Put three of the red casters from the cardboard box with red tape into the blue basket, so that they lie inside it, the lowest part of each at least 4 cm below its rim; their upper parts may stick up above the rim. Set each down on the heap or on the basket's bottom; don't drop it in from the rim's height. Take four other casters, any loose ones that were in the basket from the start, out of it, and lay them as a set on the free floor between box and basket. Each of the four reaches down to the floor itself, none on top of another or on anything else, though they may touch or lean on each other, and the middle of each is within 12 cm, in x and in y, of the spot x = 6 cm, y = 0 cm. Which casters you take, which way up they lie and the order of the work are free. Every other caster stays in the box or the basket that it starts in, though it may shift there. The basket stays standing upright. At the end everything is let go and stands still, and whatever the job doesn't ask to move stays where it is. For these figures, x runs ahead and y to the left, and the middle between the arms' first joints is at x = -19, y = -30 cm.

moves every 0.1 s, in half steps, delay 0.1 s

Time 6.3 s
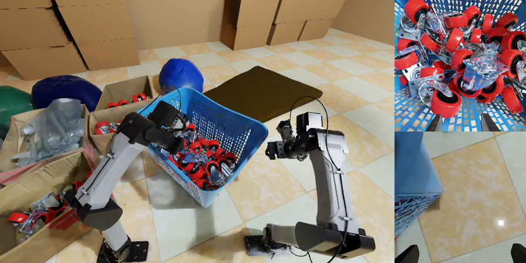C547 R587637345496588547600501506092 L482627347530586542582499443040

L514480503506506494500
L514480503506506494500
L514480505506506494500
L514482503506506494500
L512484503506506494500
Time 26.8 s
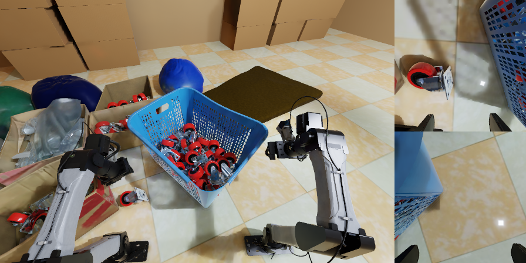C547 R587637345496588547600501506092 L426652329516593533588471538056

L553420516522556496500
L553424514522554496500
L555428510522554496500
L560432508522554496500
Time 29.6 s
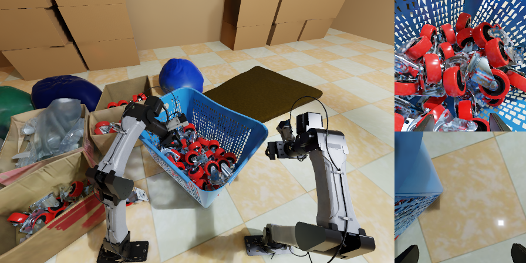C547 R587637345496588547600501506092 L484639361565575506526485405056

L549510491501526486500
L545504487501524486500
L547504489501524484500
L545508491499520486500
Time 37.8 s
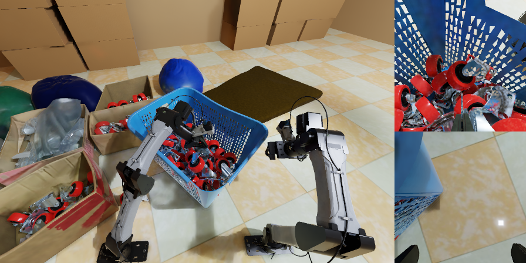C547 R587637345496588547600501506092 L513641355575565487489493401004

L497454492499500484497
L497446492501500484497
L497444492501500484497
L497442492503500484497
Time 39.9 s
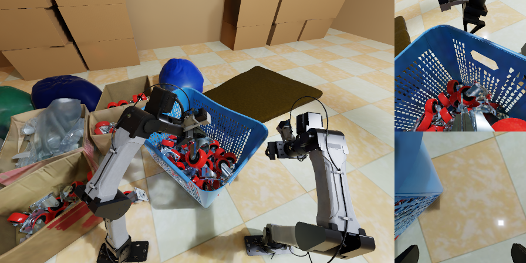C547 R587637345496588547600501506092 L508603339585551515504522403004

L433406425525492490497
L432436435522492498497
L428458435520492503497
L445458452522494500497
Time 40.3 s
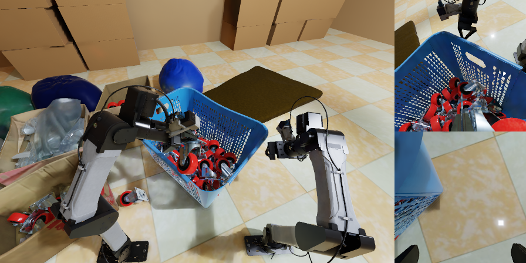C547 R587637345496588547600501506092 L499594327584551522507530405004

L441470450520496503497
L439488448517498509497
L432502441517498513497
L449490458520498507497
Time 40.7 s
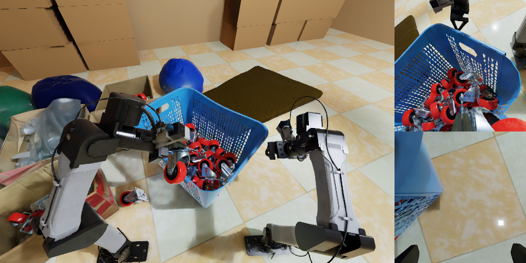C547 R587637345496588547600501506092 L491595318579556525506534406004

L445494458519500509497
L443508458517500513497
L437524454515500519497
L452508469517500511497
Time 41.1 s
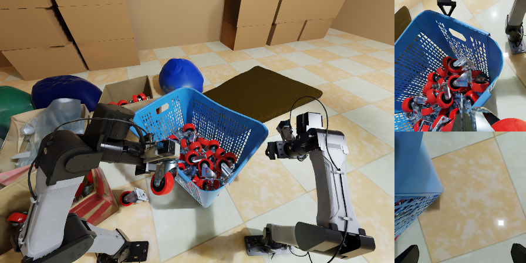C547 R587637345496588547600501506092 L483599311574562526501537407004

L454514475517500511497
L453530479515500517497
L450546476514502523497
L461526483513502515497
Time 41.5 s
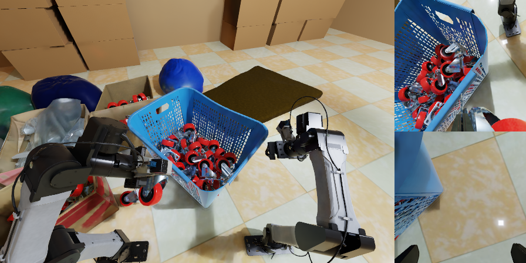C547 R587637345496588547600501506092 L476607305567569527495540408004

L466532494513502517497
L470544500513502519497
L468562504512502525497
L477536508515500517497
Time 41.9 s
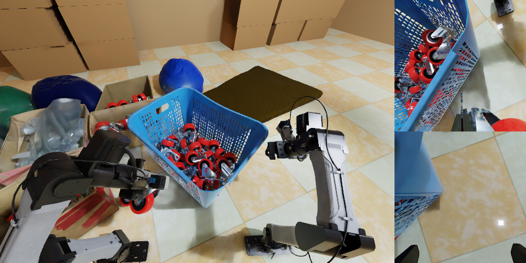C547 R587637345496588547600501506092 L471617302558578525488539409004

L481534515515500515497
L483544519515500517497
L479562521512502523497
L481538519513500517497
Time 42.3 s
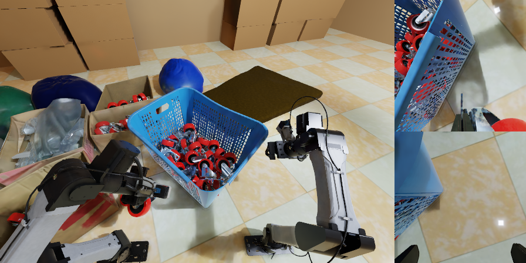C547 R587637345496588547600501506092 L468628302548584525481538409004

L482538523513500515497
L484544525515502515497
L484560525513502521497
L486538523511502517497
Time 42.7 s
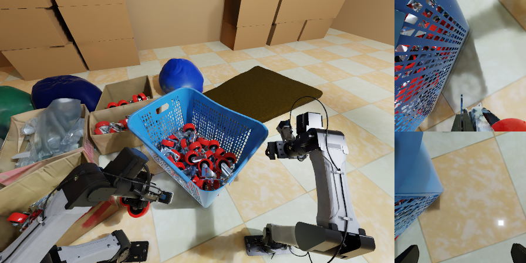C547 R587637345496588547600501506092 L467640303539589525475536410004

L486538525513500515497
L486546529513502517497
L484564529513502521497
L486540527511500517497
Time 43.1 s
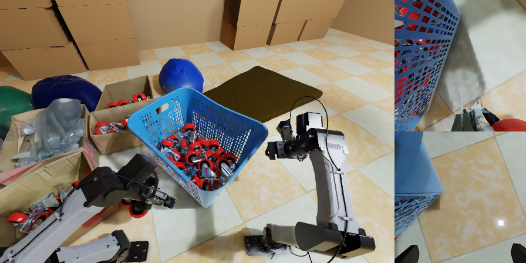C547 R587637345496588547600501506092 L466651305531592524469533411004

L486538527513500515497
L488546531513500517497
L484564531513502521497
L484540527511500517497
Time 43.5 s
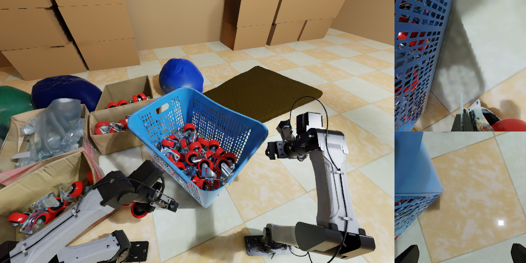C547 R587637345496588547600501506092 L465662307523594524464532412004

L486542527511500517497
L490550531511500515497
L488568531509502519497
L486546525509500517497
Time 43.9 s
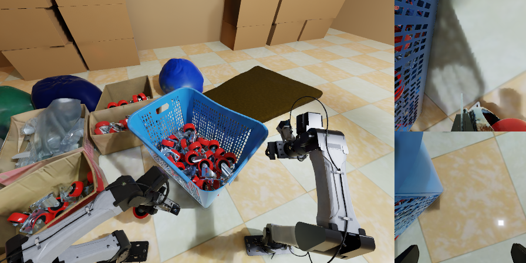C547 R587637345496588547600501506092 L464673308516595525461530413004

L488542523507500513497
L492540522510498507497
L491546519508498507497
L489540517505498508497
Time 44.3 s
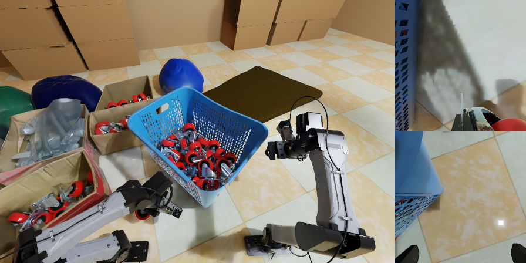C547 R587637345496588547600501506092 L463684309513596525458528414004

L491522519506498506497
L494514522508498505497
L495510520508498505497
L495510520508498505497
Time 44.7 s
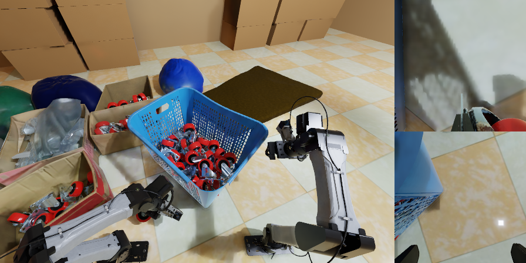C547 R587637345496588547600501506092 L463690308511596524458527413004

L493510520508498505497
L494508522508498503497
L495506520508498503497
L495506520506498504497
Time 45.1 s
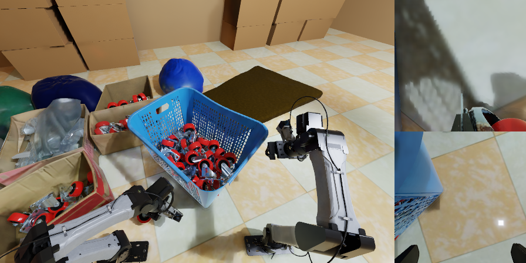C547 R587637345496588547600501506092 L463693308511596524458527413004

L495504520506498504497
L495500520506498504497
L493500518506498504497
L491500515504498504497
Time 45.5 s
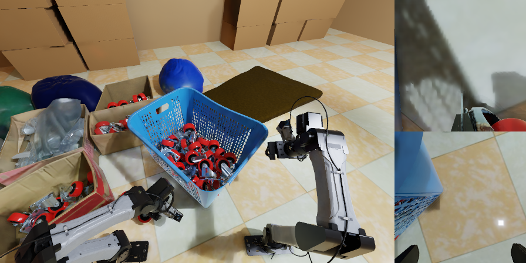C547 R587637345496588547600501506092 L463694309512596525458528414004

L491500515504498504497
L491500515504498504497
L491500515504498504497
L491500515504498504497
L491500513504498504497
L491500513504496504497
L493500512504498504497
L491500511504498504497
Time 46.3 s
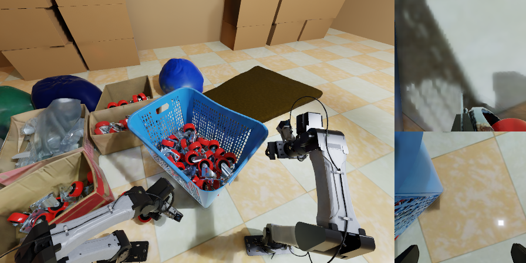C547 R587637345496588547600501506092 L463694309512596526457528414004

L491500513504496504497
L491500511504496504497
L491500511504498504497
L491500511504496504497
L491500511504496504497
L491500511504496504497
L491500511502496504497
L491500511502496504497
L493500512
L493500512
L493500510502498504540
L493500510502498504540
L493498510502498502538
L495498508502498500515
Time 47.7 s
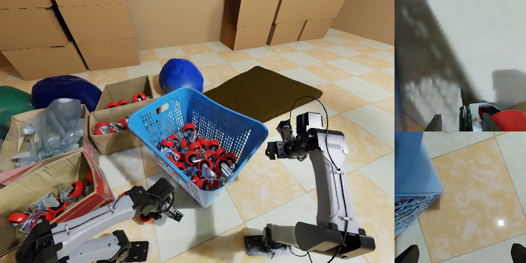C547 R587637345496588547600501506092 L463694310510596526457528414046

L497498508500498500507
L498498506
L498496506
L498498506
L498496506
L498496506
L496470500
L493442491
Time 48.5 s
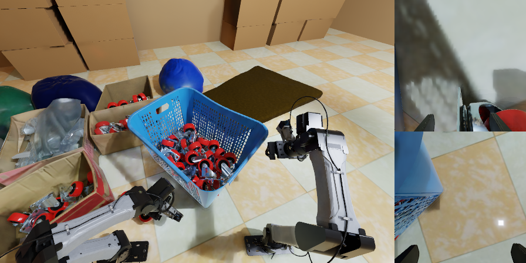C547 R587637345496588547600501506092 L462695309509596526456527415056

L497396490504496494500
L508360499511492487500
L514346505511488481500
L515346511510482477500
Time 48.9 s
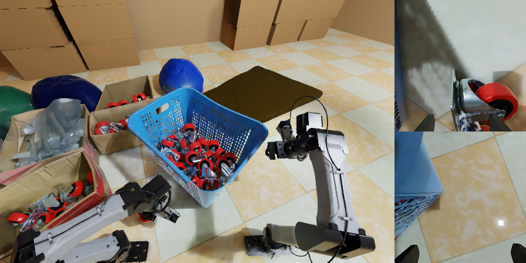C547 R587637345496588547600501506092 L459681306506597524456525414056

L517348517510476473500
L517348519510474471500
L516352525508470468500
L516356529504468466500
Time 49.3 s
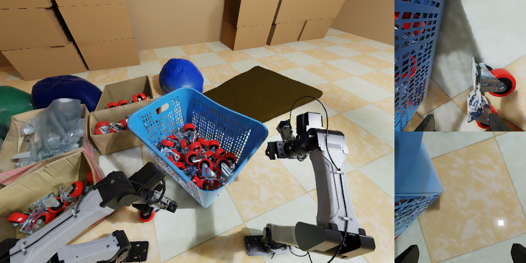C547 R587637345496588547600501506092 L461657308514594531466534412056

L522360534504466464500
L526362536503466462500
L537372551501464462500
L544382563501464462500
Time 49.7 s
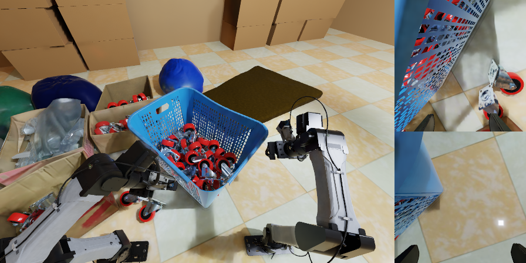C547 R587637345496588547600501506092 L464634314522589539486542411056

L547414567496466466500
L544440565494470470500
L542454563494472472500
L527468540496480478500
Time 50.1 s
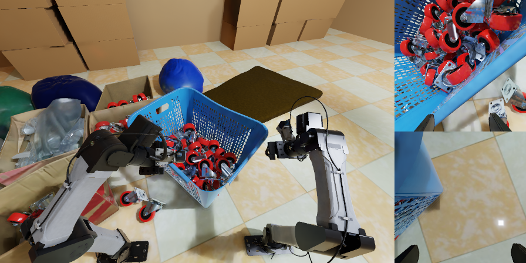C547 R587637345496588547600501506092 L472621327528585544507544411056

L527484542493482481500
L530490552493480481500
L539498569491478481500
L531500550493482485500
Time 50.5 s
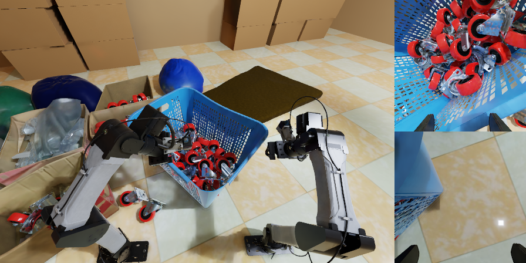C547 R587637345496588547600501506092 L477620335529584545517542411056

L529508550493484485500
L528510554493482485500
L533518566493480485500
L526518552493484487500
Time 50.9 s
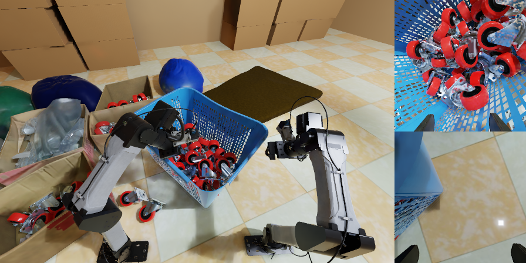C547 R587637345496588547600501506092 L483624344528585544525538411056

L523524550491484489500
L522522552493484487500
L530532564493482487500
L521526548493486489500
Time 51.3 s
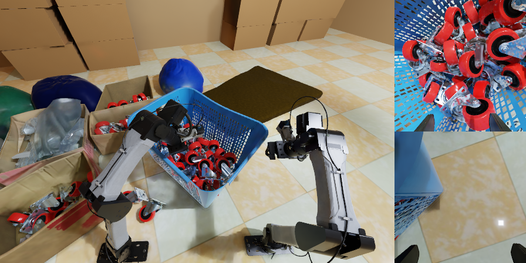C547 R587637345496588547600501506092 L487631352526587542532533411056

L521528548493484489500
L522526554493484487500
L526532560493482487500
L519532549493486489500
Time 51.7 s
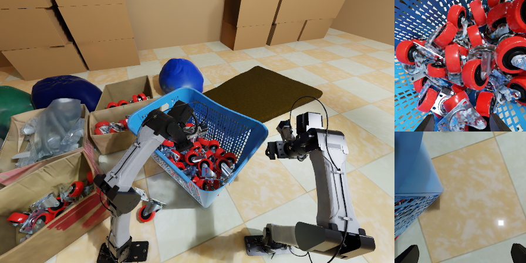C547 R587637345496588547600501506092 L491638360524588540538529412056

L515526541495486490500
L513514537497488490500
L512514535497488490500
L510516533495490492500
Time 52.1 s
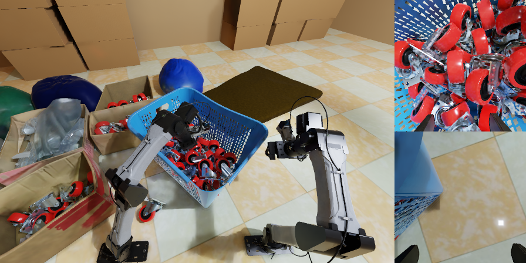C547 R587637345496588547600501506092 L494644365523589539543527414056

L506514528497490492500
L504508524497492492500
L503506520497492492500
L502508522497492492500
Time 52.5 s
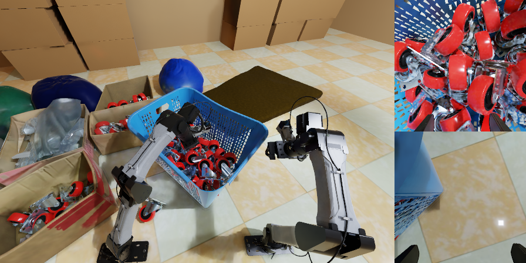C547 R587637345496588547600501506092 L495647369522590538545525414056

L503510520497492492500
L505506520497494492500
L503502518499494492500
L501502514498496494500
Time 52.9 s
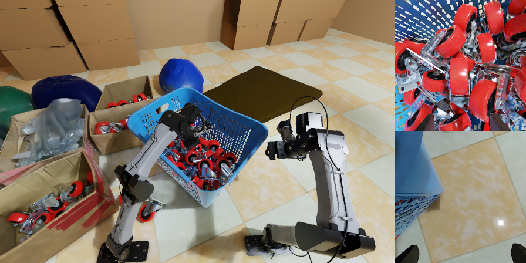C547 R587637345496588547600501506092 L496649370522590538547524415056

L497498510496496494500
L497498510498496494500
L495498510498496494500
L495500508496496494500
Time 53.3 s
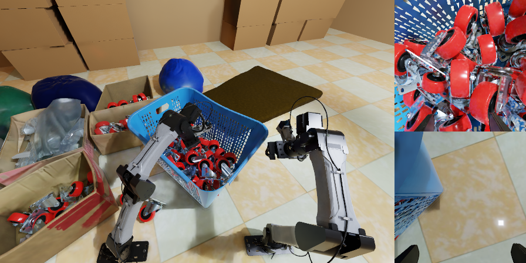C547 R587637345496588547600501506092 L496649371522590538547524415056

L495498508496496494500
L495498508498496494500
L495498508498496494500
L496498506496496494500
L494494506498496494500
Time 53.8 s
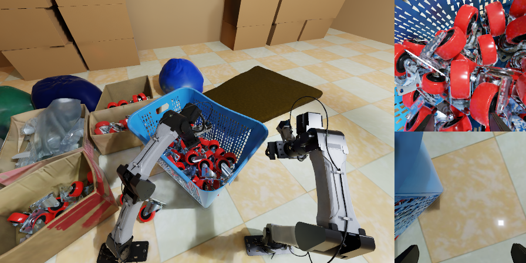C547 R587637345496588547600501506092 L497650371522590538547524415056

L496492506498496494500
L494494506498496494500
L494492506498496494500
L494494506498496494500
L496494506498496494500
L496494506498496494500
L494492506498496494500
L494494506498496494500
L496492506498496494500
L494494506498496494500
L496492506498496494500
L494494506498496494500
L496492506498496494500
L494494506498496494500
L496494506498496494500
L493522516490498495514
L492550526482500497514
L494558530480500499507
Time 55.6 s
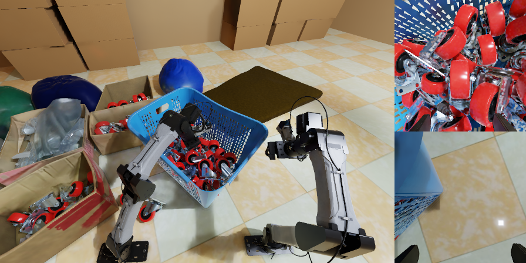C547 R587637345496588547600501506092 L496651372522591536548522415066

L500564528482500499500
L508550525490502495500
L507536519494502494500
L503526514494502494500
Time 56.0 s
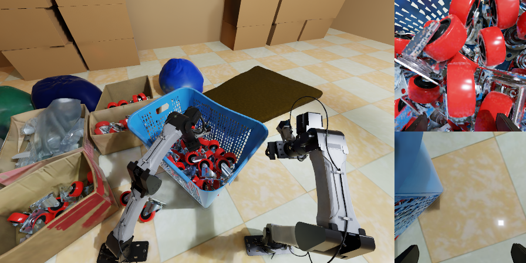C547 R587637345496588547600501506092 L497663376520594528547516413069

L495512508496500494500
L496510506496500496500
L494512504
L494512500
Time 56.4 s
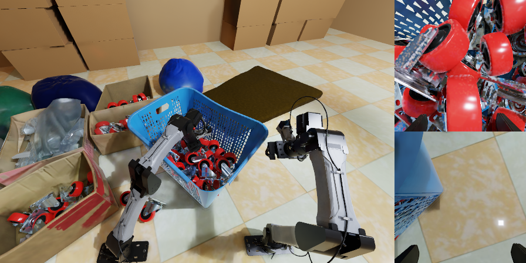C547 R587637345496588547600501506092 L498667378521593528547515413069

L494516502
L492518497
L490520497494500500500
L488520495492500499500
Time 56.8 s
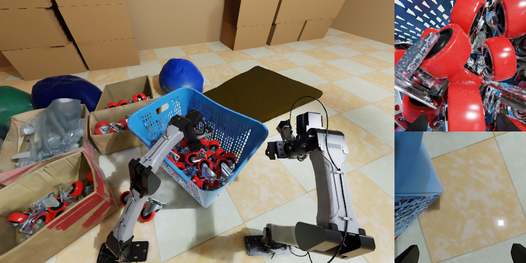C547 R587637345496588547600501506092 L500668380523593530548516414069

L486518493492500501500
L487518491490500501500
L486518493490500503500
L487518491490500503500
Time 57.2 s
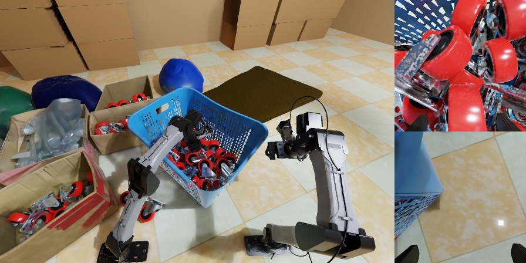C547 R587637345496588547600501506092 L500668380524592530548516414069

L488516495492500501500
L488516495492500501500
L486518493490500503500
L487518491490500503500
L488516495492500501500
L488516495492500501460
L486518493490500503460
L488510495494500502460
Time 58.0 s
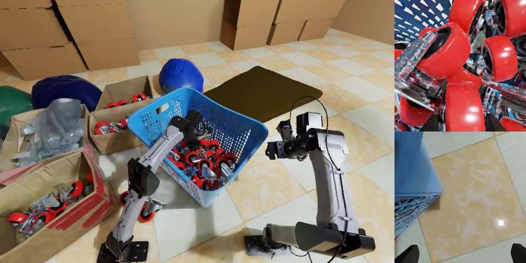C547 R587637345496588547600501506092 L499669380523593530547516413044

L495510492492500499462
L493512489490500499462
L493512489490500499462
L493512489490500499490
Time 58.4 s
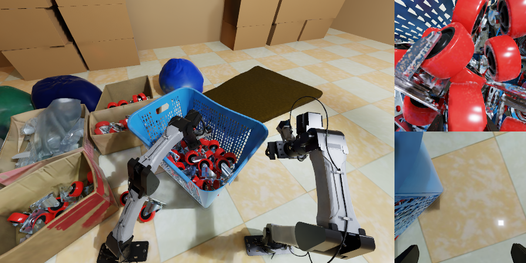C547 R587637345496588547600501506092 L499669380522593530547517413035

L493512491492500499469
L493496491494500498469
L493482491498500496469
L492458493505500492490
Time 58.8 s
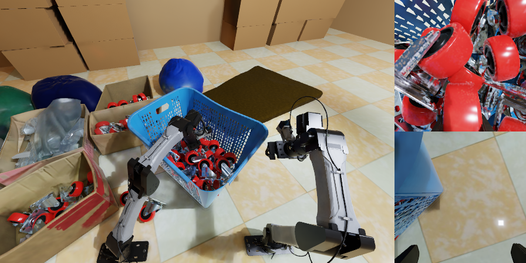C547 R587637345496588547600501506092 L499669380523593530547517413032

L490436493509500489490
L489402489517500483490
L489370487523500480490
L487338485532500474490
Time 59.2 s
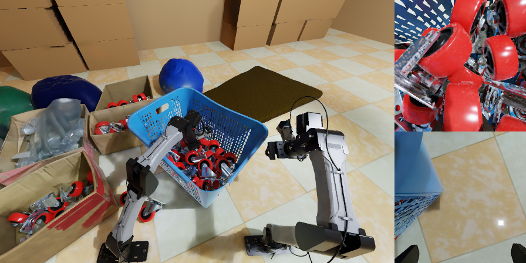C547 R587637345496588547600501506092 L499668379523592531547517413031

L489352491530500476490
L487340489534500474490
L491370491526500478490
L493392489519500479490
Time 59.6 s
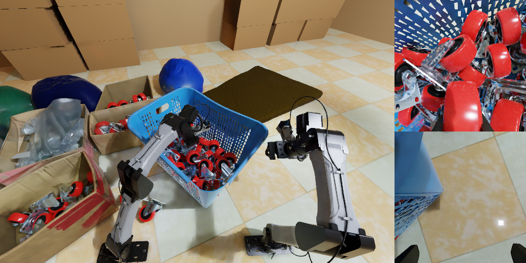C547 R587637345496588547600501506092 L497656379528588539548522415031

L497406488517500481490
L497410488515502481490
L497410490515500483490
L497410490515502483490
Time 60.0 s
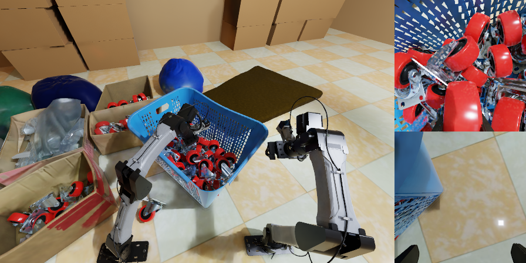C547 R587637345496588547600501506092 L497655379528587540549523416031

L497410490515502481490
L497410490515500481490
L499410488515502483490
L481380481525502486490
L464348473533500490490
L466352474533500490490
L452324467541500491490
L464346471535502488490
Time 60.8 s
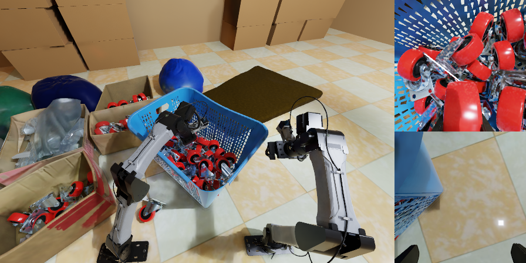C547 R587637345496588547600501506092 L494648378526585545548529417031

L450332466542502495490
L459360479536500495490
L446342470542498497490
L458360475538498495490
